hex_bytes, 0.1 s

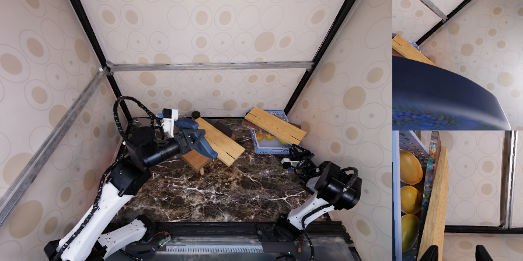R 516 732 492, -33 -1 94, -1 -100 -2, 35. L 8 413 336, 85 4 53, 35 -79 -50, 28. Camera 891, -1 76 65, 100 1 0

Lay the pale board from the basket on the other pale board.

7927987F68107C4815A39800800800800800800FFF
